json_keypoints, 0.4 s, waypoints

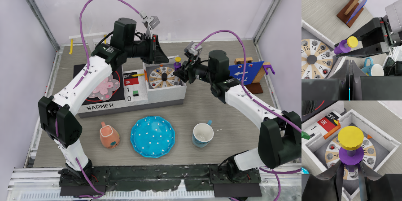R 374 -88 223, 59 77 -25, 79 -61 0, 20. L 363 -34 313, 36 -85 -38, -71 -51 49, 0. Camera -193 7 938, 51 2 -86, -1 -100 -3
{"right": {"points": [302.9, -179.8, 251.9, 358.2, -75.6, 222.5, 389.9, -100.0, 222.5]}, "left": {"points": [319.8, 68.4, 358.1, 355.9, -39.3, 317.9, 370.0, -29.0, 308.2]}}

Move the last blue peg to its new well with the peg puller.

{"right": {"points": [304.5, -180.6, 252.6, 368.2, -82.7, 223.3, 384.0, -95.0, 223.4]}, "left": {"points": [319.6, 65.9, 361.1, 358.2, -41.6, 323.0, 372.5, -31.2, 313.5]}}
